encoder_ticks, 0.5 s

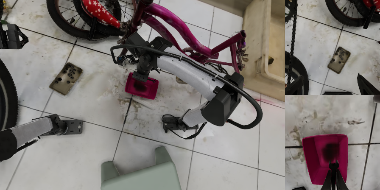R joints 44 98 79 -65 -3 -26, 234 -70 125, 4 12 -99, 94 -33 0, 7. L joints 13 76 99 -84 6 11, 272 355 320, 48 0 -87, 1 -100 0, 92. Camera 3 0 721, 22 -14 -97, -3 -99 13
2551,3167,2951,1309,2015,1751,7,2194,2915,3170,1088,2120,2173,92

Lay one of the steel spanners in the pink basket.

2557,3190,2895,1379,2011,1726,0,2194,2915,3170,1088,2120,2173,92
